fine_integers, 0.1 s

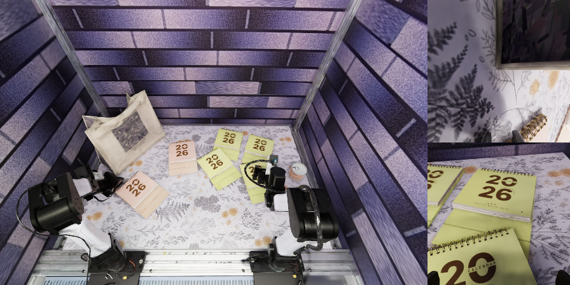R 380 -320 77, 90 -5 -42, -8 -100 -4, 95. L 342 398 18, 62 -29 -73, 61 -41 68, 19. Camera -124 -55 882, 64 -1 -77, 0 -100 1
38028,-32030,7680,26413,-1360,16837,9460,34241,39759,1848,21580,12026,5763,1863

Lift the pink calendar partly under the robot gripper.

38029,-32030,7682,26412,-1360,16838,9460,32849,37611,1063,22287,11064,5797,1790
